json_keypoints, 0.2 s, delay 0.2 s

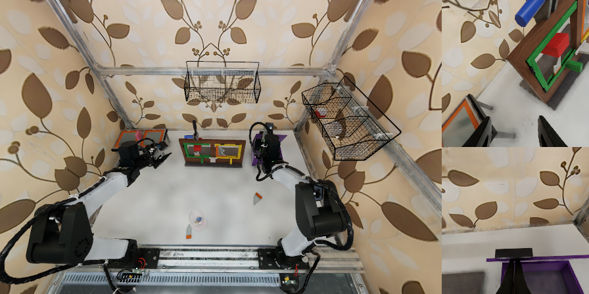R 509 -268 199, 97 -7 -25, -7 -100 -1, 0. L 424 217 187, 76 -50 -41, -65 -60 -48, 48. Camera -55 -54 801, 63 0 -78, 0 -100 0
{"right": {"points": [392.9, -259.8, 229.3, 509.5, -258.3, 199.2, 508.0, -278.2, 199.1]}, "left": {"points": [332.6, 277.3, 235.3, 402.1, 196.6, 170.4, 446.3, 237.4, 202.8]}}

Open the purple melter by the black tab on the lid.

{"right": {"points": [444.7, -264.4, 239.9, 560.6, -261.5, 207.1, 559.3, -281.5, 207.1]}, "left": {"points": [356.0, 267.5, 265.3, 405.8, 178.8, 193.2, 457.1, 203.0, 231.0]}}
